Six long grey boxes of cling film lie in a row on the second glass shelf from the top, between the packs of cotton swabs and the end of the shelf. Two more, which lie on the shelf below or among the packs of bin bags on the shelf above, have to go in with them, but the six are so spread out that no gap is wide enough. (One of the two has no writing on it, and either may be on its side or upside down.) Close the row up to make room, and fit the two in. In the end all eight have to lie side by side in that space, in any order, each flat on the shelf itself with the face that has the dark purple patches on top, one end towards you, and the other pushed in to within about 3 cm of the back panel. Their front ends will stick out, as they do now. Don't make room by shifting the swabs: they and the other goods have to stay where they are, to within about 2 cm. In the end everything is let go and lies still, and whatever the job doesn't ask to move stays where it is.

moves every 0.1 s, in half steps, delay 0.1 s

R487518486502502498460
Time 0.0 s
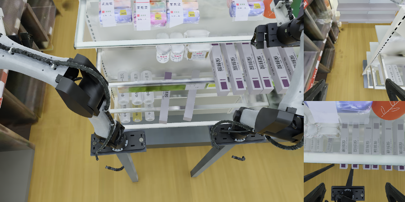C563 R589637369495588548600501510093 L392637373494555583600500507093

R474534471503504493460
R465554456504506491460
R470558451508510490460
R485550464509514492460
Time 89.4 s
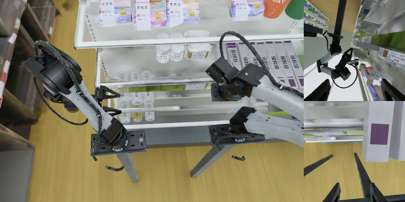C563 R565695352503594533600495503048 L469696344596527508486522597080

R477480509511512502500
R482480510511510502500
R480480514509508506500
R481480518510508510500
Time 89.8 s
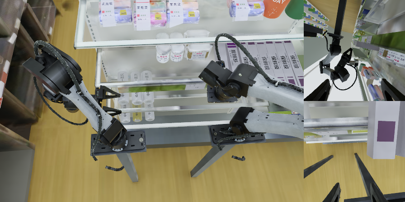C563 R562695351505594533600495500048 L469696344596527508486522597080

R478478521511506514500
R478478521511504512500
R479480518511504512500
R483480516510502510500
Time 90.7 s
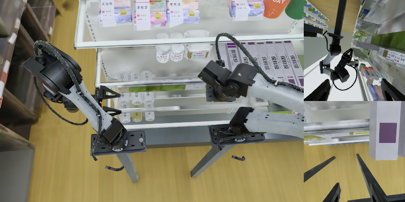C563 R561695352503594534600497499048 L469696344596527508486522597080

R487480515508502509500
R486480513507502507500
R486482513507502507500
R486482513507500507500
R486482513507502507500
R486482513507502507500
R488482513507502507500
R488482513507502507500
R488482513507502507500
R488482513507502507500
R488482513507502507500
R488482513507502507500
R488482513507502507500
R488482513507502507500
R488484513507502505500
R490488510505502505500
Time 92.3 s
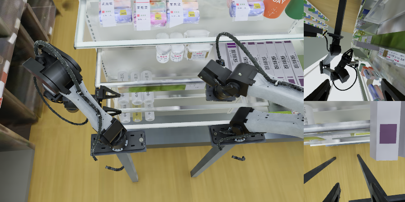C563 R560694352502594535600498498048 L469696344596527508486522597080

done
